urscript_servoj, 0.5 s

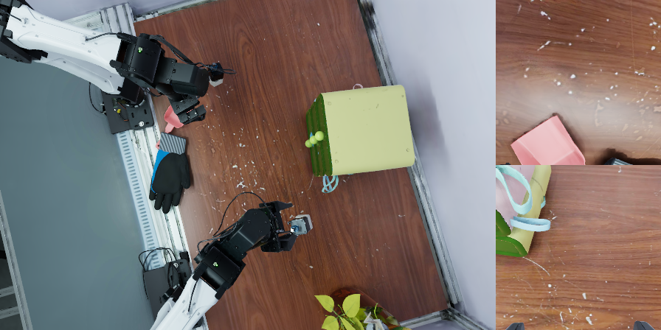R joints 36 77 52 -19 28 24, 344 -151 174, 79 -1 -62, -1 -100 1, 61. L joints -28 63 51 -65 0 -39, 179 208 129, 20 -12 -97, 18 -97 16, 87. Camera 269 -38 915, 1 6 -100, 97 -25 -1
servoj([0.6339, 1.3410, 0.9116, -0.3293, 0.4876, 0.4175]) # right
rq_move(76) # right
servoj([-0.4914, 1.0956, 0.8865, -1.1379, 0.0071, -0.6848]) # left
rq_move(1) # left

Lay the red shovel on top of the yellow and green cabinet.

servoj([0.1244, 0.9041, 0.9751, -0.8660, 0.0559, 0.0638]) # right
servoj([-0.9074, 1.0624, 0.7899, -1.3228, -0.1219, -1.6623]) # left
rq_move(0) # left
